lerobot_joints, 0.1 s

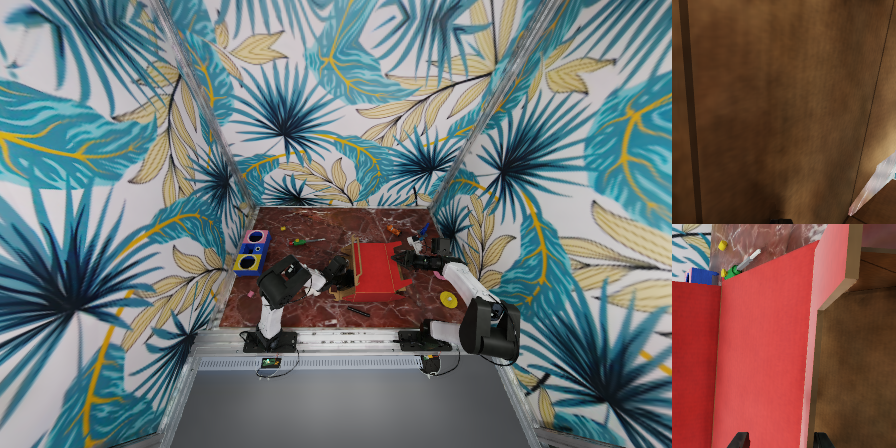R joints -10 74 43 -30 -56 14, 289 -212 154, 39 77 -50, 7 -56 -82, 30. L joints -46 111 44 25 28 -66, 240 -56 13, 11 -78 -61, 8 -60 79, 0. Camera -105 62 890, 63 -2 -78, -1 -100 2
{"right_j1.pos": -9.6, "right_j2.pos": 74.0, "right_j3.pos": 42.9, "right_j4.pos": -30.2, "right_j5.pos": -55.8, "right_j6.pos": 14.0, "right_grip.pos": 32, "left_j1.pos": -45.7, "left_j2.pos": 110.7, "left_j3.pos": 43.6, "left_j4.pos": 24.6, "left_j5.pos": 27.8, "left_j6.pos": -65.8, "left_grip.pos": 0}

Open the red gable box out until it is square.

{"right_j1.pos": -9.6, "right_j2.pos": 74.1, "right_j3.pos": 43.0, "right_j4.pos": -30.5, "right_j5.pos": -53.3, "right_j6.pos": 15.8, "right_grip.pos": 33, "left_j1.pos": -45.9, "left_j2.pos": 110.7, "left_j3.pos": 43.1, "left_j4.pos": 22.1, "left_j5.pos": 25.7, "left_j6.pos": -67.0, "left_grip.pos": 0}
